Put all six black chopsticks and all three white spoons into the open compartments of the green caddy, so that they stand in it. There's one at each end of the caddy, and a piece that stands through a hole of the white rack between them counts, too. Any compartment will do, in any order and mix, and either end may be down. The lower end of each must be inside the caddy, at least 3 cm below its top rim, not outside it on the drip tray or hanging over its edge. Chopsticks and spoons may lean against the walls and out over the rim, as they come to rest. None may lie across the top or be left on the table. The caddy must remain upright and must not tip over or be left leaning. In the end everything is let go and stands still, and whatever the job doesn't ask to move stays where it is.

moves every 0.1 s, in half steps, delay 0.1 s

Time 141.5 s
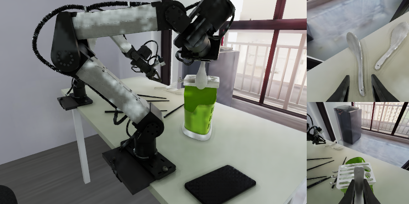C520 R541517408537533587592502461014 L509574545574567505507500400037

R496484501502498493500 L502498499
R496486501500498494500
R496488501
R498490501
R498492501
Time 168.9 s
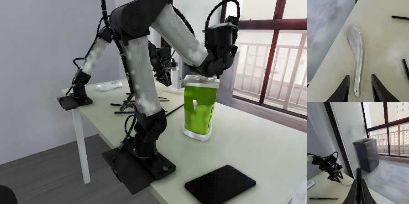C520 R560513442518487597596523485007 L521577526553579468454495411037

R484512503506498486500 L504528499497518482500
R486510502504498486500 L508532498498512488500
R487514504503498489500 L508538500498510492500
R489514503502498491500 L504542501496506495500
R489514505502498491500 L502546499495506497500
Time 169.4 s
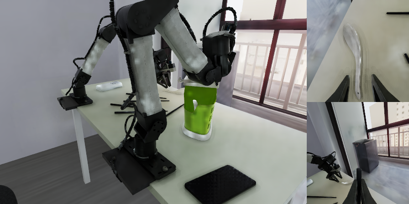C520 R559518442518485597597521485007 L521579526557574465447501416037

R489514505502498491500 L500554500494504500500
R489518505502498493500 L500556500494504502500
R490516503502500493500 L498556501494504502500
R490514503502500493500 L496560499493504504500
R490506503502498493500 L496558499493502504500
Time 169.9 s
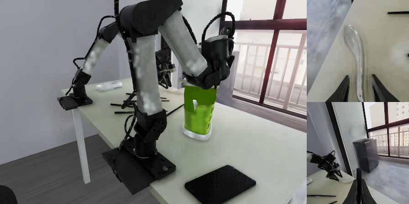C520 R559520442518485597597520485007 L522580526558574465446503416037

R490504503502498493500 L496554499493502504500
R490504503502498493500 L496554499493502504500
R490504503502498493500 L498552499493502504500
R490506503502498493521 L496552499491502505495
R490506503501498496521 L495552497491502505495
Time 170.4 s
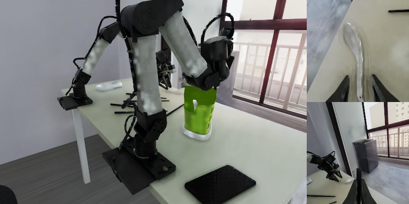C520 R558520442518484597597519485011 L522581526558573465446503416036

R492504502501498496513 L495550497491502505492
R496500501 L495550497491502505492
L495548497491502505492
L494544500493502506495
L496526499
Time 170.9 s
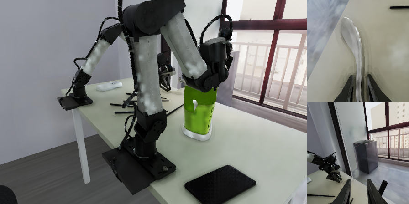C520 R558521442517483597597517486027 L521585526557573463446500416023

L498510501
L498512499
L498510499
L498510501499500502495
L498510499499500502495
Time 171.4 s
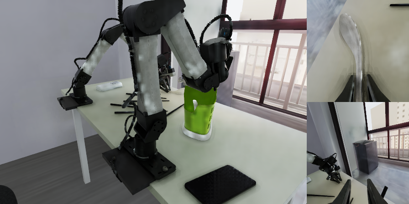C520 R558521442517483597598517486027 L521586526558572462445500416020

L498510499499500504492
L495510497499500504493
L494510495499500504495
L494508495
L493508496
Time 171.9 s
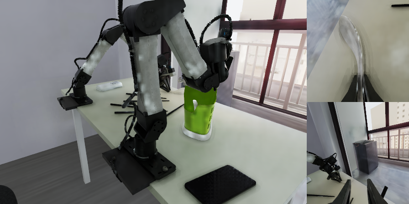C520 R558521442517483597598517486027 L522586527559572462445501417010

L493508496
L493508498
L493508498500500506495
L493508498499500504495
L493508498499500504495
L491508498499498504506
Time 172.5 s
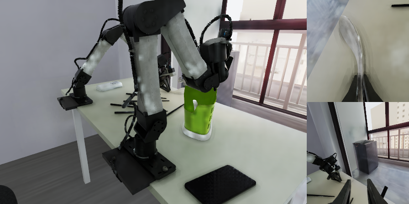C520 R558521442517483597598517486027 L522586527559572462445501417009

L493508498
L493508498
L493508498
L492508500
L494508500
L493508498
L493508498
L494508500
L494508500
L493508498
L493508498
L493506498
L494508500
L494508500
R492478488 L501484502498498507500
R484458474 L510462505496498507500
R464440465496496493500 L518436505493496511500
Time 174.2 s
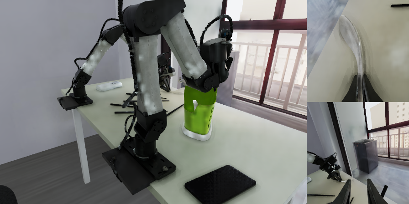C520 R557521442517485597597519486027 L522586527557572462445499417009

R444426460494494487500 L527414507492494509500
R430442467486488481500 L534394502489492503500
R422464477477482478500 L542374494487490498500
R423484488469478474500 L545364482482488495500
R425490493467476468500 L544362474480486496500
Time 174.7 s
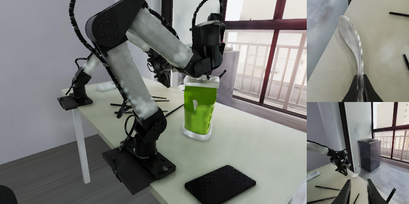C520 R545511436509490599599508492027 L522578527548578459451485414009

R422498498466474464500 L540366465474482497500
R419506501464472465500 L538366459472480498500
R414514505464470463500 L534368452466478500500
R413518503464470463500 L534366446465476500500
R410524500465470460500 L532368440461476501500
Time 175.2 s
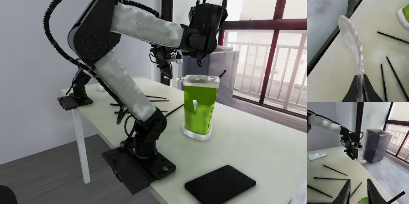C520 R532511438493510599599488508027 L524564522544578455466469411009

R414524499465472460500 L531372436461474501500
R420526497466474458500 L529378435459474502500
R426526497466476456500 L526380434459472502500
R433530499466478456500 L526380434459472502500
R437532500466478458500 L529378435461472501500
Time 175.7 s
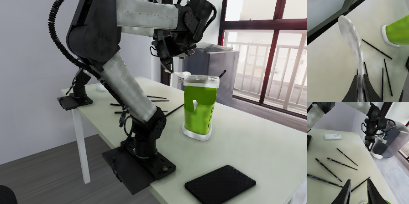C520 R515516440476534591590472534027 L525554513539576448489448416009

R446534502466480458500 L529376435461474501500
R450532500466480458500 L528376433460474499500
R453530504468482455500 L524386432461474501500
R455528503470482455500 L521394431459474504500
R459530504470482455500 L521386431461474503500
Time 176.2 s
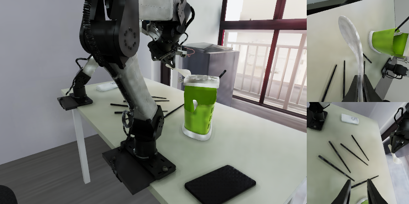C520 R500525442470559575573463558027 L525546502536572441516433428009

R464530507472482456500 L523378430463474501500
R467530508472482456500 L523376430463476501500
R469530507472482456500 L521378429463476501500
R469528509474482456500 L519378430463476501500
R472530511475482457500 L518384428461476503500
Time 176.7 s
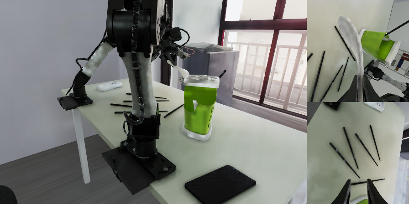C520 R488534444474580554550464578027 L525541492533569435543428445009

R474532510475482457500 L517378426461478503500
R476534509475480457500 L517374426463478501500
R476534511475480457500 L517372424463478501500
R476534511475478459500 L514380423461478503500
R478536511475478459500 L514378421463480503500
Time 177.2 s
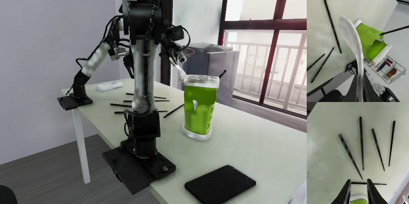C520 R478545446487594532528472592027 L525538480528565429567434467009

R480538508475476459500 L515374418462480499500
R481542508475476459500 L514370414462480499500
R485544505473476458500 L515368410461480497500
R497524503482484468500 L513366433469486486500
R508504500490492480500 L512364457477494471500
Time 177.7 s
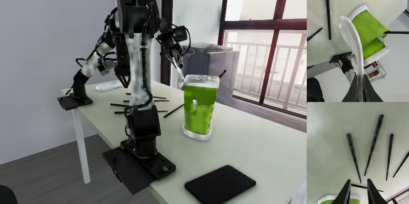C520 R470556449503599514507486599027 L526537466524561424586451487009

R506510500489490478500 L511360453475494472500
R506504500493492483500 L509362460478496467500
R495530504484484475500 L509360441473494473500
R499522498486488481500 L505362446478498469500
R502510499491492484500 L505364455481500464500
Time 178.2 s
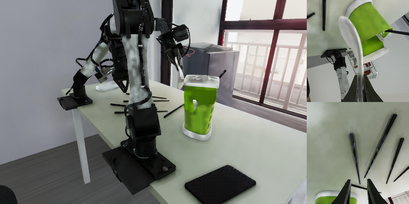C520 R468562450512599507499493600027 L527536460524558422591459498009

R504514499492494486500 L506364450479500465500
R502522501493492485500 L507364446477500465500
R502520501494492487500 L506364450478502463500
R501526502494492487500 L505362446478502461500
R503512503497494490500 L503362461482504460500
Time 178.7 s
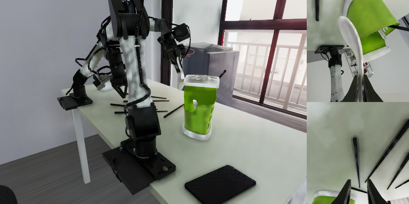C520 R467568449517598502495499600027 L528536454524556421593464503009

R504508505498496492500 L504360472483504457500
R505514503498496492500 L505358467482504455500
R506510505500498494500 L506360471484506453500
R505516503500498494500 L504360463484506453500
R506522500498496492500 L501360462484506453500
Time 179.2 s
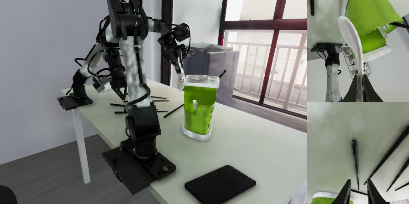C520 R466570450518598502494499600027 L528535451525555420594465506009

R506526498498496492500 L501362462484506453500
R506526498498498492500 L502360464484506453500
R506524498498498492500 L504360465484506453500
R506522498498498492500 L505362467484504453500
R508524498498498492500 L503362468486504452500
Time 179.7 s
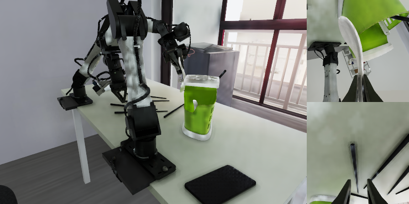C520 R466574451518598502494499600027 L529535447526553419593464507009

R507518496498498492500 L500362473486506454500
R507512496498498492500 L502358479488506452500
R508506498498498492500 L502360485488506453500
R510504497498498492500 L502360487488504453500
R509504495498498492500 L502360487488504453500
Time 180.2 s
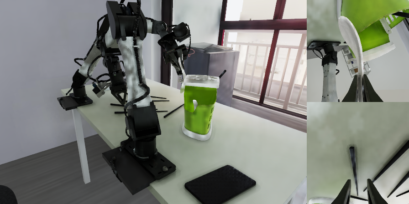C520 R465576451518598502493499600027 L528535445526552419593464507009

R509504495498498492500 L502360487488504453500
R509504495498498494500 L502368487489506455500
R507504496 L500388487490506461500
R505502494 L503420491491506471500
R503500497 L505454494494504481500
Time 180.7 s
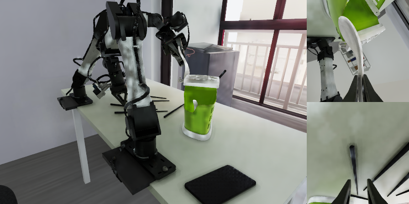C520 R466576451521598502493499600027 L528522444532545417587452507009

R501500496 L508482498497502490500
L506500500
L504504501
L502504501
L502506501
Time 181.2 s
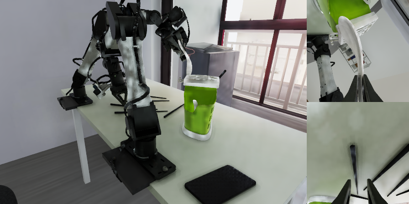C520 R467576450521598502492499600027 L529517443534541415584447507009

L502506501
L502506501
L502506501
L502506501
L502506501
L502506501
R500508492 L519516509500502500500
R498518486 L539526518
R497528489500498500500 L543562516501506502500
R494532500 L536608516502510508500
R491532513507498504500 L528636517502510512500
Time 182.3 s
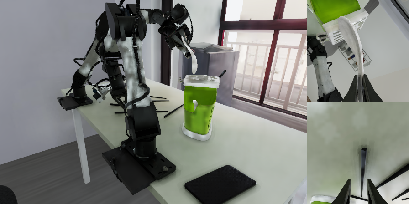C520 R467580446523597498491504600027 L533515443534539414581442506009

R491534517510498505500 L522640512501508510500
R489534520510498505500 L519638509502504506500
R489530520507500504500 L517620507
R490522522507500504500 L519604507
R491518517506500505500 L519596507
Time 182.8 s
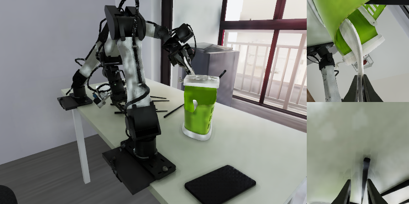C520 R467585446523597499490503599027 L535534443530541414584446504009

R492512515507500504500 L514582506
R492508515507500504500 L511574507
R492508515507500504500 L507562508
R492508515506500505500 L504554507
R492508515506500505495 L502554508500502506521
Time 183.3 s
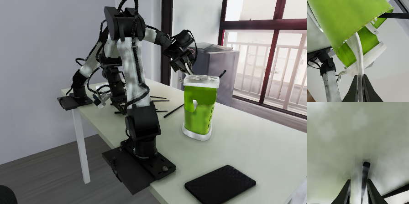C520 R467586446523597499490503599027 L538539443531539414582443504009

R492508515506500505495 L500556508500502508521
R492508515506500505492 L498558509501502510513
R495508510505500503492 L498558509501502510500
R496508507503500503492 L498552509503500510500
R497506503501500502493 L498536509502500508500
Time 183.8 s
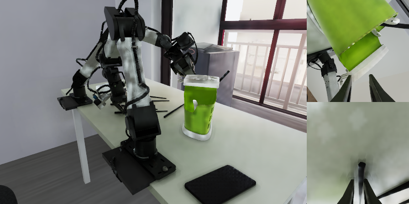C520 R467586447523597502490501599015 L538543443530540413583444503029

R496506501499500502494 L500512506
R498506499499500502495 L499498502
R497506497499502502495 L498496501
R497506497497502503495 L498496499
R498506494497502503495 L498496499
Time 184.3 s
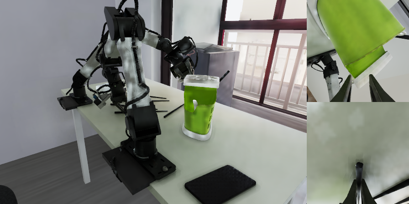C520 R467586448523597503489499599007 L538547444529541413584445502029

R498506494497502503506 L487474519
R496506495 L479452535
R498506494 L481448535
R498506494 L471430544505500494500
R498506494 L460410547509500489500
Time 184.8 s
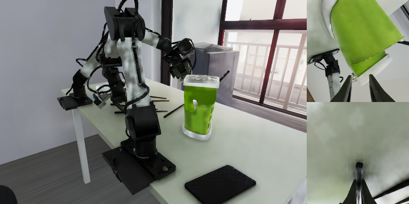C520 R467586448523597503489499599007 L536549449528543414587450503029

R498506494 L448396551511502488500
R498506494 L441390560519500486500
R498506494 L436398565527500486500
R498506494 L432414566534500490500
R490490509501502504500 L428430567539498492500
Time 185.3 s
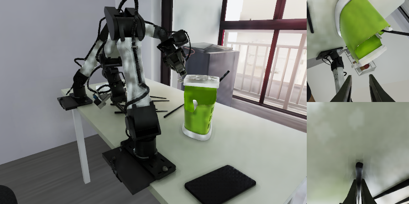C520 R467586448523597503489499599007 L529539460529549418586448499029

R485474525504502507500 L425440569544498495500
R480462537507504508500 L424448567544498495500
R473440556514506512500 L424448567544498495500
R475422564517508514500 L423450569546496494500
R480412558516510512500 L425452570546496494500
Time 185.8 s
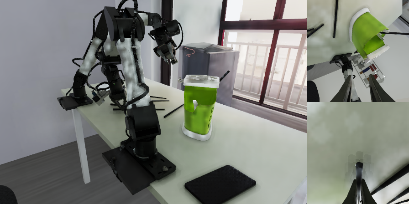C520 R463583454519598508490494599007 L518533472530566431585449488029

R493408552514514512500 L423454571546496494500
R504406547512518513500 L421460572547496496500
R513406542511522516500 L421468572547496496500
R519400542513526517500 L417474573548496498500
R522396539514528519500 L416478575548496500500
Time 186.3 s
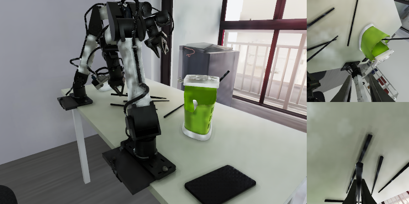C520 R460570466511597519496481598007 L508527484533579449584451478029

R524394537515528521500 L418480575546496501500
R529390535518530524500 L417480577548496500500
R534386531518532526500 L413482578551496502500
R535388525518532526500 L416482575548496500500
R536378523521532527500 L417482577550496500500
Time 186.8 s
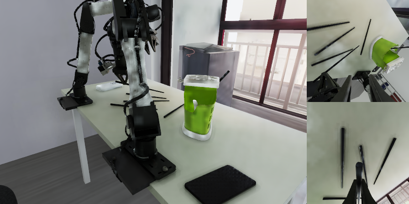C520 R465559475504597526513474596007 L495525497533589470585457468029

R537372520523532529500 L417482579550494500500
R538372516525532528500 L420482576548494500500
R544364514528534529500 L419482579550494500500
R547362511528534529500 L417484579551494502500
R545364510528532529500 L423484577550496500500
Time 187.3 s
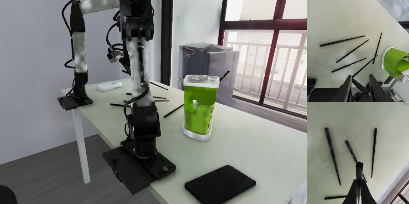C520 R472548480497595532533470590007 L482524509533594491586466461029

R548366507530532531500 L426482581551496497500
R551366502530532531500 L429482584553496497500
R548368500529530529500 L435480582553494495500
R551364502532532530500 L435478584555494494500
R552362499532532530500 L436476586557494493500
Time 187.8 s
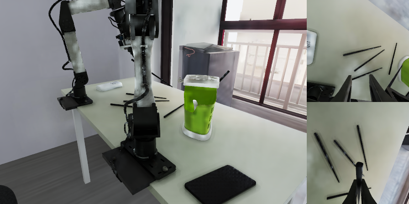C520 R482537484492590542552468579007 L468525521531594513587478456029

R551366495532530530500 L437476584555496494500
R552364493534530530500 L437476584555496494500
R553362488536530529500 L438476585557496493500
R550362487536528529500 L441476582555494494500
R553360488540528528500 L442474584555496494500
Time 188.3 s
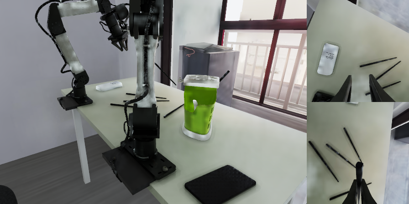C520 R493527484488585550570471565007 L455527533530589535588489453029

R553358488542528527500 L440472585552496493500
R552358486542528527500 L438474585550496493500
R553358482542528527500 L439476583544498493500
R554358480543528527500 L445478581538502493500
R554356478543526525500 L448484576531504493500
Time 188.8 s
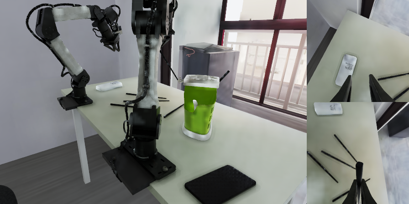C520 R506518483486578561584477549007 L441529547528580553590498456029

R556354471545526524500 L467486558525508493500
R559354466547526525500 L484486538523510493500
R552358464546524522500 L499482525520510492500
R550362458546524522500 L503478518519506492500
R549372454544522522500 L504472513519504492500
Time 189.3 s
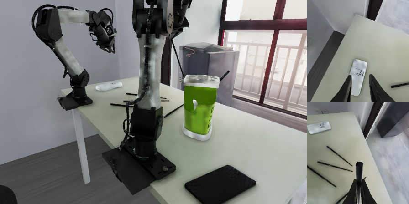C520 R520505479489567574594483529007 L434532555529578556589500455029

R546382453540522523500 L503470511519502492500
R549384448542522521500 L501472510517500493500
R546384444542520521500 L499474511515498495500
R544384439543518518500 L498474509515496495500
R545382434544518516500 L498476509513496496500
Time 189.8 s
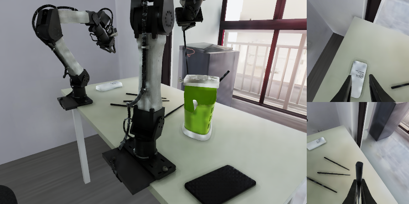C520 R533496472493555584599495511007 L434531556531576557588500453029

R542388431544518516500 L498484507510496497500
R537390428544516514500 L499492504
R536396425543516512500
R533400421543514510500
R530406420542512508500
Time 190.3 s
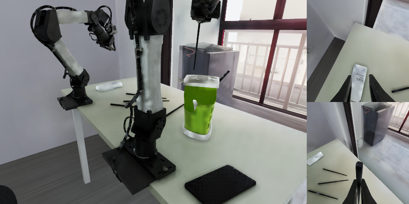C520 R547490461501541591599509495007 L434529557532572561588500453029

R528416419541510504500
R523428418539508503500
R520434419537508499500
R514448423534504496500
R508458431531502493500
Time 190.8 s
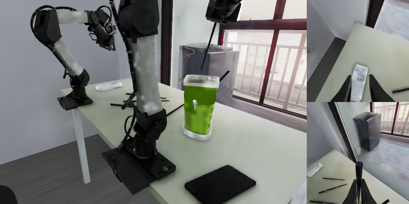C520 R560490446509528596596522484007 L434529557531572562589501454029

R501464439526500490500
R492458452523498487500
R487456464520496484500
R481454470518496482500
R480456475515496481500
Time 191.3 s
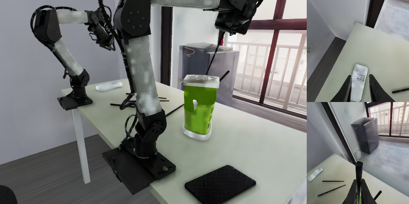C520 R566496437511520597594528483007 L434529557531572562589500454029

R479456477513498481500
R479454479511498482500
R479454479512498484500
R481454479510498484500
R481458479510500484500
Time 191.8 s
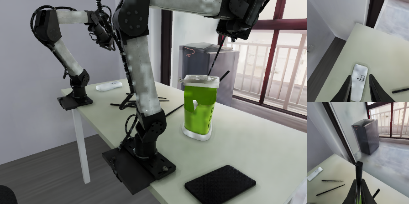C520 R566499436511518598595528484007 L434529557531572562589500454029

R482456480510500484500
R480454483510500484500
R479446485507498483500
R477442486507498483500
R477442486507498483500
